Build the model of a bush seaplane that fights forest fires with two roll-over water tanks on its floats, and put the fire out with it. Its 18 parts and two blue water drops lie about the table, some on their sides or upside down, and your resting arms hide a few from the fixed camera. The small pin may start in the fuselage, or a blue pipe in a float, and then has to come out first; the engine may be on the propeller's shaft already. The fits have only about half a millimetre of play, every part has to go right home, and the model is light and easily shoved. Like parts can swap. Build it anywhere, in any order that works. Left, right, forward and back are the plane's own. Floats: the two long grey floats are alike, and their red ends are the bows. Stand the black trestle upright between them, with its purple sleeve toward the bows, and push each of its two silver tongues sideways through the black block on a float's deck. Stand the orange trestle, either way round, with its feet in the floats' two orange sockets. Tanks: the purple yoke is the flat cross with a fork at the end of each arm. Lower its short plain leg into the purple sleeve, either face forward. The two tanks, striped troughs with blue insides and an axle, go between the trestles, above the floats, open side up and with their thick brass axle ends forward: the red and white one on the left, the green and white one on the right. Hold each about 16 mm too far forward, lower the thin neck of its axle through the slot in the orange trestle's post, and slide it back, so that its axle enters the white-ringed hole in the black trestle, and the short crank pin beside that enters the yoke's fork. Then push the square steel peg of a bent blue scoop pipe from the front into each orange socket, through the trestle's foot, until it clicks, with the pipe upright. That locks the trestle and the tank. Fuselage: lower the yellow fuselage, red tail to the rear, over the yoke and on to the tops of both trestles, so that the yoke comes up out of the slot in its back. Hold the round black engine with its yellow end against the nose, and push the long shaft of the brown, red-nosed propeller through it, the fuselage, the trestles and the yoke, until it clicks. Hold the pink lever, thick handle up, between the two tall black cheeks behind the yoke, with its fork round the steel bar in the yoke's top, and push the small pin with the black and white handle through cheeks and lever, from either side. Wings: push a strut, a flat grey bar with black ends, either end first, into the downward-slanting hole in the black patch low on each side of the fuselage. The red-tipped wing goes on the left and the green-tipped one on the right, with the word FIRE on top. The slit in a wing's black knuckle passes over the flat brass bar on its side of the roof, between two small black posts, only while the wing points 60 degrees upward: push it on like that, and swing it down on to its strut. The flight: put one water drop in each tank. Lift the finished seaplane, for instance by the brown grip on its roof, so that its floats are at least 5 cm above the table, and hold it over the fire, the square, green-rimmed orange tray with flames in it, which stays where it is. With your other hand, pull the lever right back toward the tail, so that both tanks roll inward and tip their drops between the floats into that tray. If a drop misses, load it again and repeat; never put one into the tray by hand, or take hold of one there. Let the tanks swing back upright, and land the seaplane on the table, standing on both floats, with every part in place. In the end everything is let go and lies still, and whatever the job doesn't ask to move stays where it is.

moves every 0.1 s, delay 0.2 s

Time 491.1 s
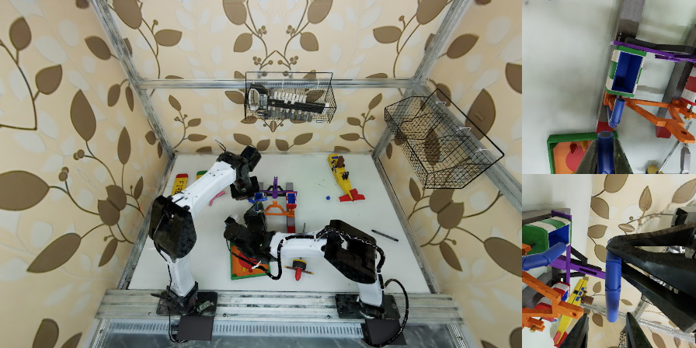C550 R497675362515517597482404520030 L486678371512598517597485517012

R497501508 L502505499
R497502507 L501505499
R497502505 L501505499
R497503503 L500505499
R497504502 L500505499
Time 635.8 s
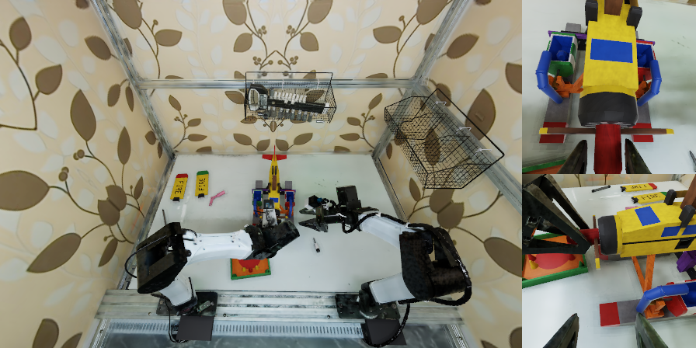C550 R535685352411543517519502598046 L509687350512562577599486496030

R511506496495520495500 L497488479
R514508493494525494500 L495480471
R516509494493528494500 L492473467500500500500
R517510495493529493500 L490466465501500500500
R518510497492529493500 L488464464
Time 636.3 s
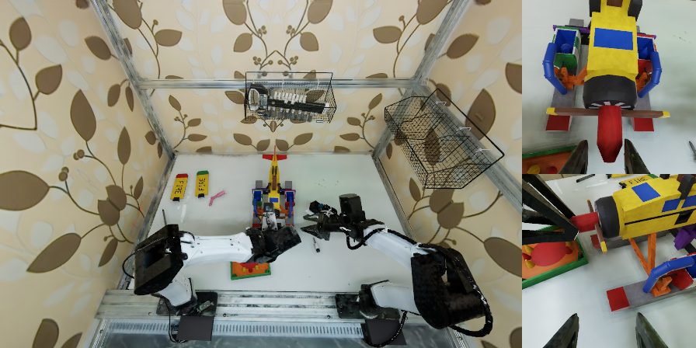C550 R538688347418549529536506593046 L508685345511563577599487496029

R515508501494524495500 L487474471
R517511499492525495500 L487475478499501506505
R519515494491527494500 L488475484498502509505
R521515490491529493500 L491477498495505514500
R524515490491531492500 L492484509493508518500
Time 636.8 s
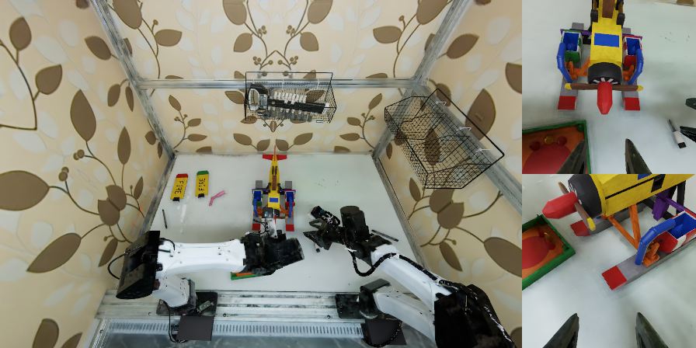C550 R542690343432557546560507580046 L507674334512563576599488495032

R527515491491533492500 L490498520489511524500
R528517491490534492500 L488509526486512527500
R529517490491535492495 L488513527483515527500
R530516490492536492495 L490512526482518526500
R530514490493535492500 L488510527481520523500
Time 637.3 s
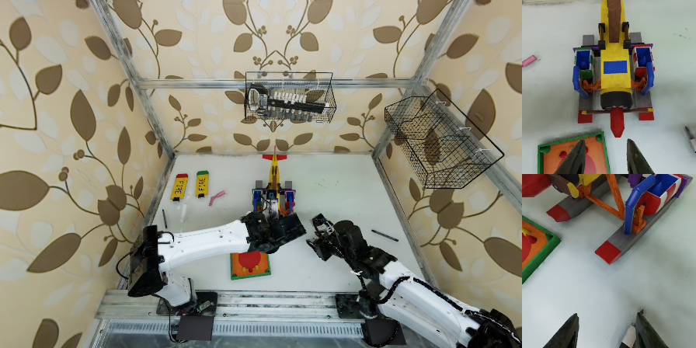C550 R546694335453567557582508557044 L505667346500571570599508491033

R530510492494535493500 L487510527480521521500
R526503499497529495500 L491509513484518516500
R519498502500526497500 L492509512483519513500
R514498503501524497500 L489510514482519512500
R509497502501519498500 L492508514484517510500
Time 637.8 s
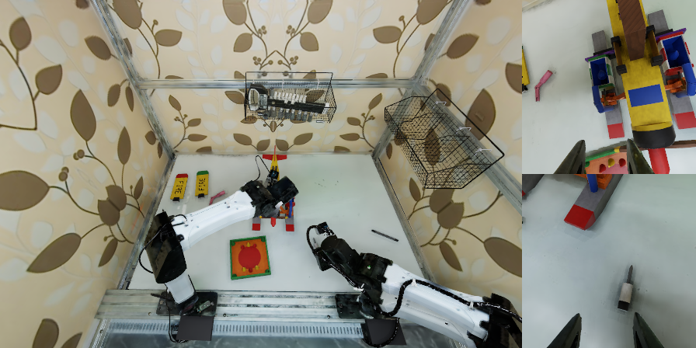C550 R551699329475576560594505533042 L499668360492581558594526476033

R507500507502515499500 L487510518485517509505
R505504510503512500500 L487511516483519508505
R502505511504509501500 L490510515484518506500
R501505511504507501500 L486514518485518504500
R502506511504505500500 L485518516484519503500
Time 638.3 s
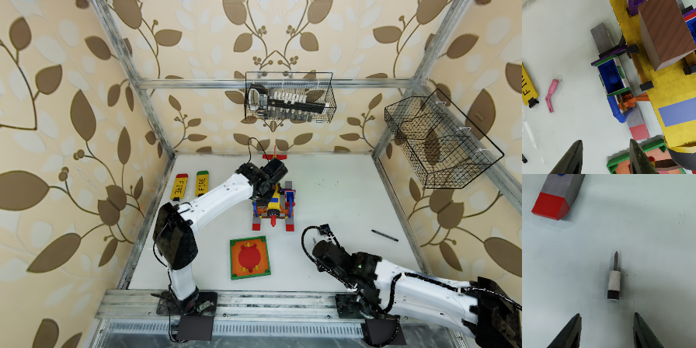C550 R553703327487579560598502518042 L492670372490589544585531458038

R503506511504505500500 L486520515484520502500
R503503510504504500500 L485522517485520501500
R503500509504504500500 L485523515486520499500
R503498507504503499500 L484524515486521498500
R504498507504503499500 L493516508489517497500
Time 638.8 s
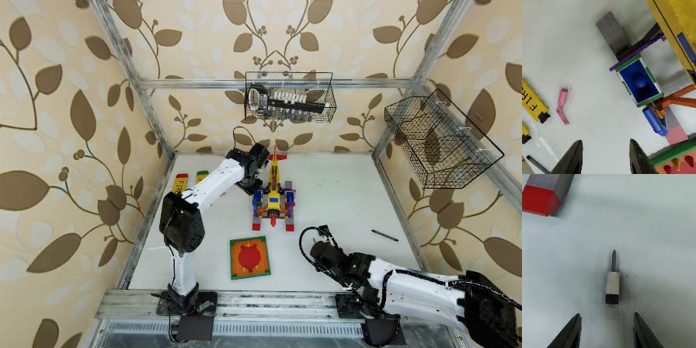C550 R554707328489579560599501516042 L481677383491595531576527441038

R504498506504503498500 L493516508490517496500
R504498506504503498500 L491517508490518495500
R504498507504503499500 L485520512489519494500
R504498507503503499500 L488518508491515495500
R504498507503503499500 L487518507492515494500
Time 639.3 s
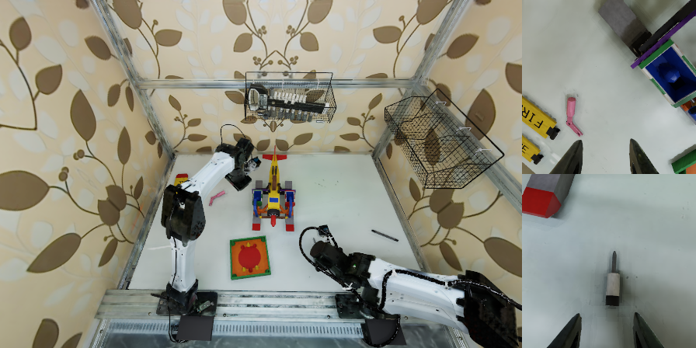C550 R554707328489579560599501516042 L472683390495597523567520429038

R503498506503503499500 L489517506492516492500
R503498506503503499500 L485519510492518490500
R503498506503503499500 L489516507494514491500
R503498506503502499500 L487518505494514491505
R503497506503502499500 L490517505495514491505
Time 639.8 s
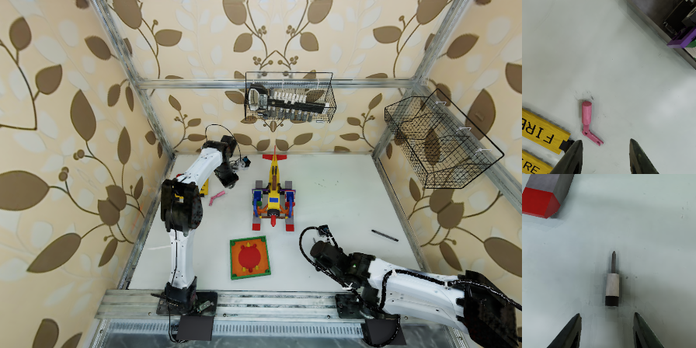C550 R554707328489579560599501516042 L458691398502599514559510420038

R503497506503503499500 L490519507496514490500
R503498506503503499500 L493517505497512491500
R503497506503503499500 L497516503497509491500
R503498506503502498500 L505514503499508492500
R503497506503502499500 L509515503499507492500
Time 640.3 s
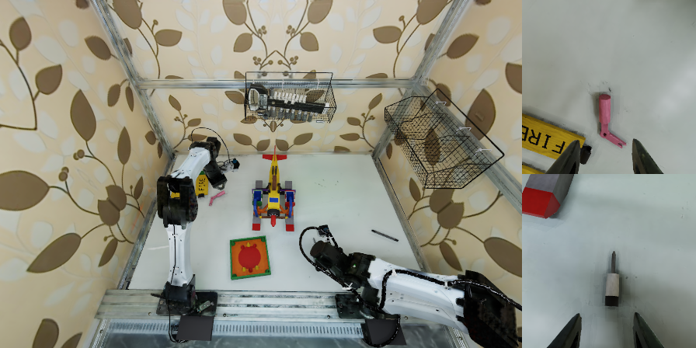C550 R554707328489579560599501516042 L449696401507599510552505415042

R503497506503502499500 L509515502499506493500
R503497506503503499500 L509515500498505493500
R503497506503503499500 L509513498498504494500
R503497506503503499500 L511513495497503494500
R503497506504502499500 L513513493497503495500
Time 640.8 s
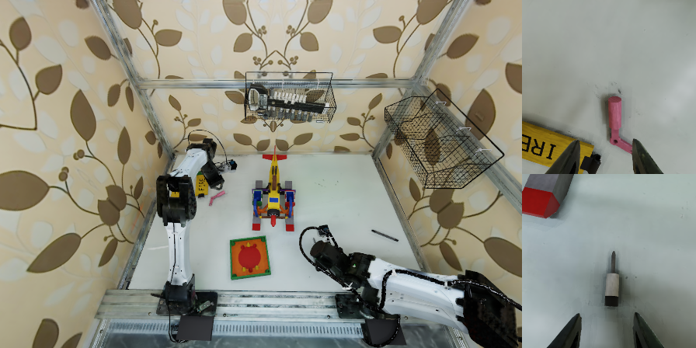C550 R554707328489579560599501516042 L447700403510599510549504413043

R503497506504502499500 L515516491496503495500
R503497506503502499500 L515517490495503495500
R503498505503502499500 L515514491496503495500
R503498505503502499500 L515512492496503495500
R503498505503502499500 L515510491496503495500
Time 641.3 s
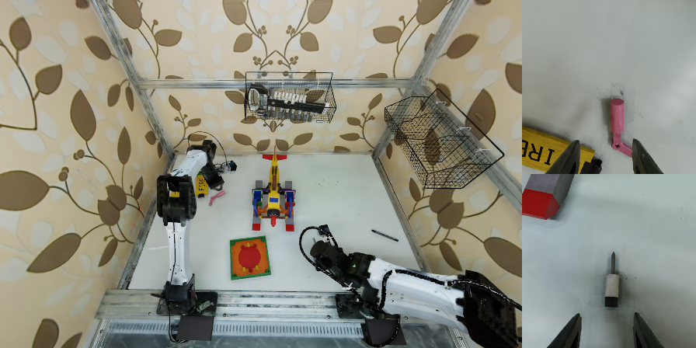C550 R554707329489579560599501516042 L447702404510599511549504413043

R503498505503502499500 L515509492496503495500
R502498505503502499500 L515509492496503495500
R503498505503502499500 L515508492496503495500
R503498505503502499500 L515508492496503495500
R503498505503502499500 L515507492496503495500
R503498505503502499500 L515507492496503495500
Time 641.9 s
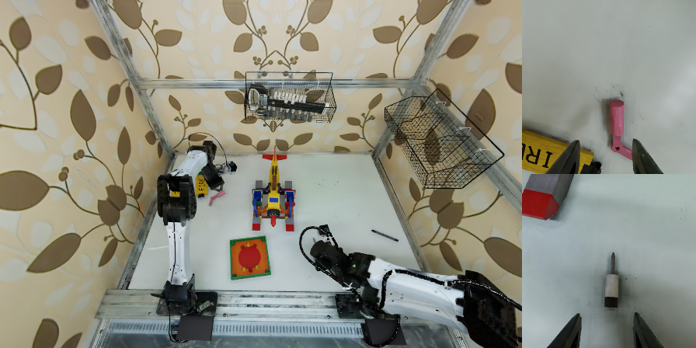C550 R554707329489579560599501516042 L447703404510599510549504413043

R503498505503502499500 L515507492497503495500
R502498504502502499500 L515507492497503495500
R502499502 L515506492497502495500
L515506491496503495500
L515506491496503495500
L515506491496503495500
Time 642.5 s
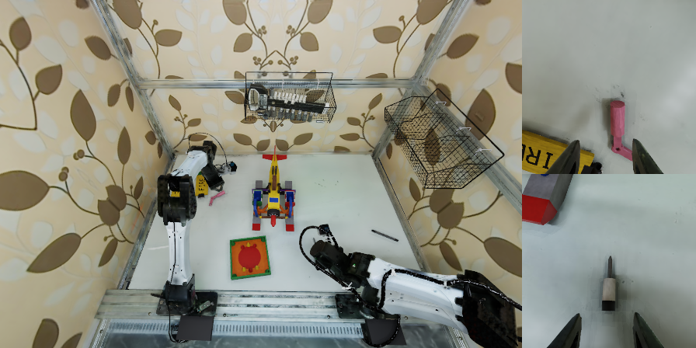C550 R554706330491578562599500514042 L447703404510599510549504413043

L515506491496503495500
L515506491496502495500
L515506491496503495500
L512506492497502495500
L511506493497502496500
L511506492497502496500
